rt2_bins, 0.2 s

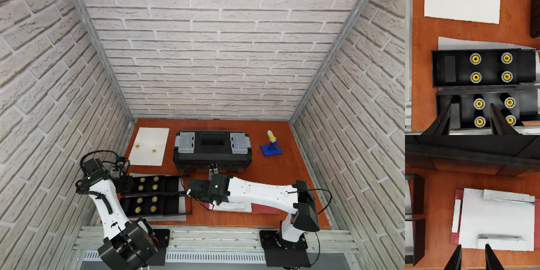R 171 3 162, 48 -7 -87, 6 -99 11, 25. L 190 395 158, 41 -8 -91, 4 -99 10, 44. Camera -118 60 895, 63 0 -78, 1 -100 1

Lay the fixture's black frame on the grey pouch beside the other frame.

0 128 128 128 128 128 128 186 128 128 128 128 128 128 135
